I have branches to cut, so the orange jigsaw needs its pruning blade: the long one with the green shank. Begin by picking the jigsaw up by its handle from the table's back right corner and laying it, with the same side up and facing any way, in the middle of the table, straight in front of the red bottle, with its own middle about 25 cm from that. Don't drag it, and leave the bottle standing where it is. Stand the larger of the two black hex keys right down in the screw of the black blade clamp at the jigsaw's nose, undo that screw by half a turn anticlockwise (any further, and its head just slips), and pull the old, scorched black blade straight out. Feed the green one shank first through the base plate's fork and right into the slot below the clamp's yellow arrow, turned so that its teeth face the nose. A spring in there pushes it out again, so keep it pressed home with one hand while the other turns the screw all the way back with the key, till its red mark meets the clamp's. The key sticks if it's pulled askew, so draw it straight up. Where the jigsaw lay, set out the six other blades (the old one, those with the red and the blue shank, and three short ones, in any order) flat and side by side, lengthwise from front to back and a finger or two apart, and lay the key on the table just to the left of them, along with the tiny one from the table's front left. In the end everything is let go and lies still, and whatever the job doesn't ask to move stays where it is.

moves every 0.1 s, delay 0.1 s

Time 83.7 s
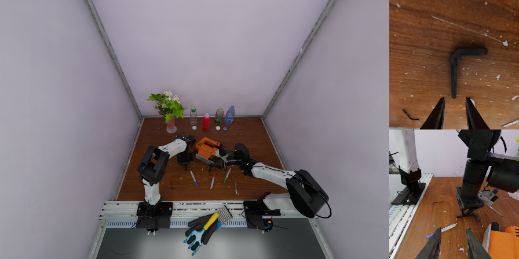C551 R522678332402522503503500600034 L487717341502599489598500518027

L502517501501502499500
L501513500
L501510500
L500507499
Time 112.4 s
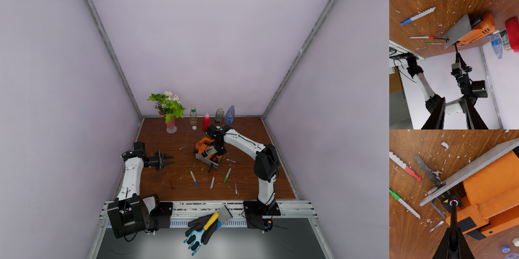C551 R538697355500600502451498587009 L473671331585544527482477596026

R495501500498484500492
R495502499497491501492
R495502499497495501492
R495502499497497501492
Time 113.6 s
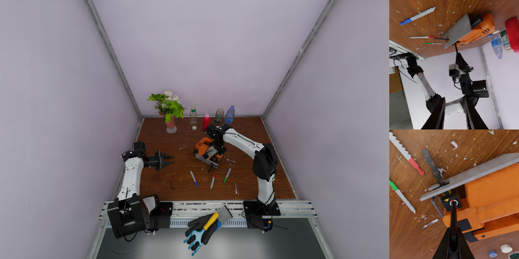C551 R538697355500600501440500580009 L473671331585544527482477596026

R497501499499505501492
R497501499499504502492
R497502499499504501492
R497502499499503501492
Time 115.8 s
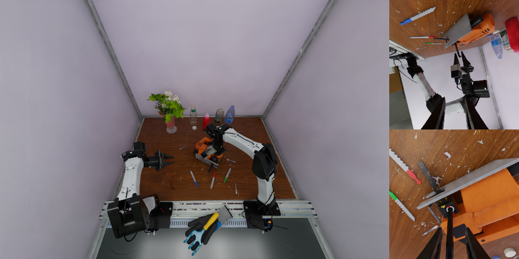C551 R535697355495600498444498583032 L473671331585544527482477596026

R510500501502500495500
R511495499501500495500
R511490496499500495500
R509482495499501496500
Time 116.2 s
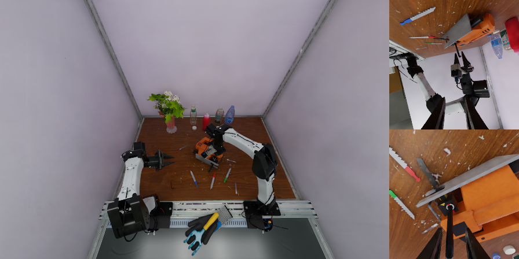C551 R536697355497600499444499583032 L473671331585544527482477596026

R507475496499501497500
R504472498500504499500
R503474498500506500500
R500481496499514502500
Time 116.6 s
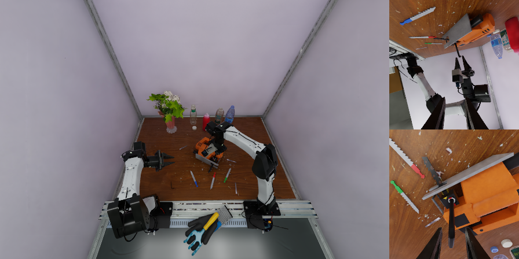C551 R536691355498600500445499584032 L473671331585544527482477596026

R497485495499521505500
R492488491499533510500
R487487488500542515500
R483486484500551520500
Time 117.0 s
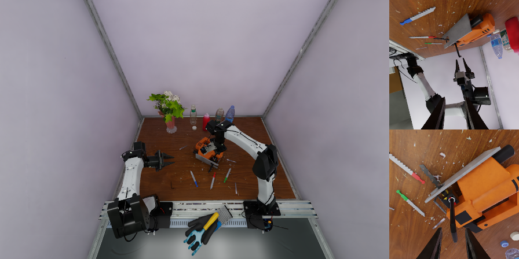C551 R536689354495600500464498593032 L473671331585544527482477596026

R479485485501558524500
R478487487504562526500
R478490490505564526500
R479493494510565525500
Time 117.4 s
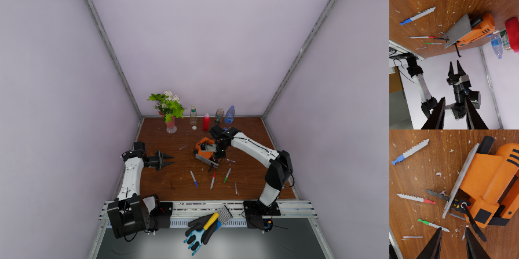C551 R535688346482598506516497599032 L473671331585544527482477596026

R481494499513566523500
R485498501517567520500
R489499504520567519500
R493501504521567517500
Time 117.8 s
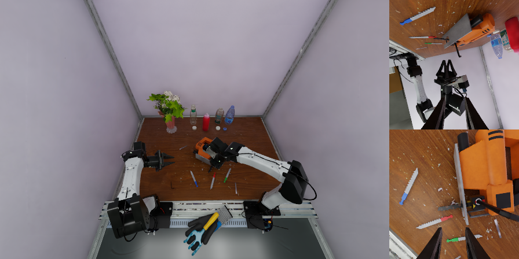C551 R531692337478594527567495574032 L473671331585544527482477596026

R496501503522566517500
R498501503523565516500
R501506502522563514500
R504515502520561509500
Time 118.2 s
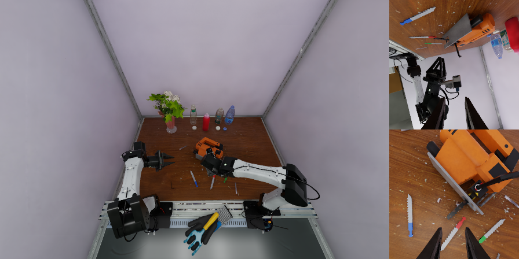C551 R529696331492586550596494526032 L473671331585544527482477596026

R506515502519558507500
R505511504518551505496
R507510504516545502500
R507507505512533500500
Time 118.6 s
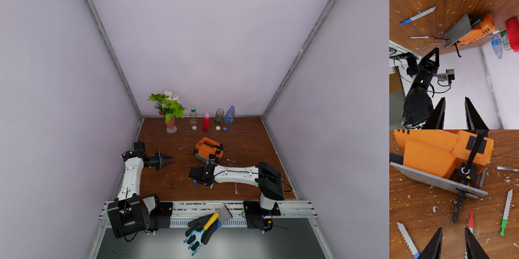C551 R526705329518580557597497475030 L473671331585544527482477596026

R505505505510523499500
R507498504508513498500
R506494504506507498500
R506492505505503498500
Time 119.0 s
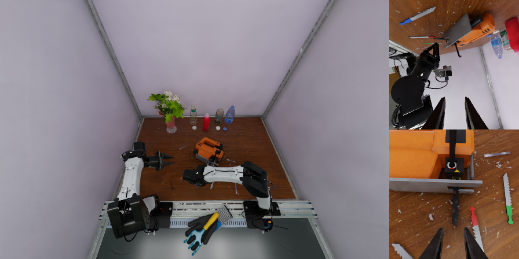C551 R526709328530577555588499453029 L473671331585544527482477596026

R505493505505502497500
R504493506505501497500
R504493506505501497500
R503494505504500497500
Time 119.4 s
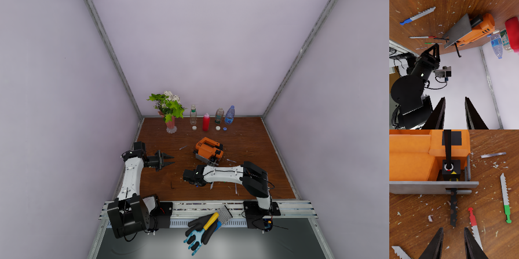C551 R527708329532576556587500451029 L473671331585544527482477596026

R502497503503500498500
R502499502
hold
hold
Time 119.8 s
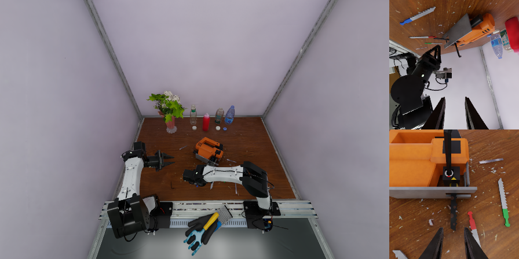C551 R527706330533574559587500451029 L473671331585544527482477596026

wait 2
R499505502
R499508504499499501500
R501515509
R502520512
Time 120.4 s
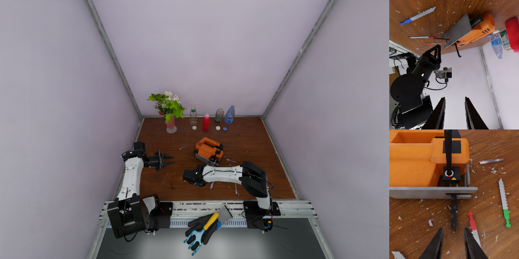C551 R527707330533574559587500451029 L473671331585544527482477596026

R505523513
R506523513
R504518509
R503514507500500501500
